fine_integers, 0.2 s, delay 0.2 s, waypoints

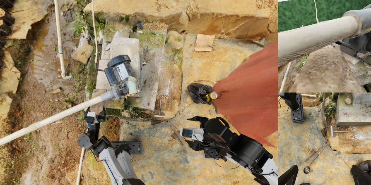R 175 -15 292, 2 49 -87, 99 -14 -6, 94. L 298 435 234, 99 -11 -4, -11 -99 -13, 54. Camera 299 206 945, 8 2 -100, 0 -100 -2
17457,-1466,29209,-20699,-17691,-4884,9402,29801,43499,23398,-22389,2628,-21689,5352

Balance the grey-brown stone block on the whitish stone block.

17441,-1362,29225,-20815,-17671,-4835,9426,29803,43511,22801,-22588,2402,-21586,7898
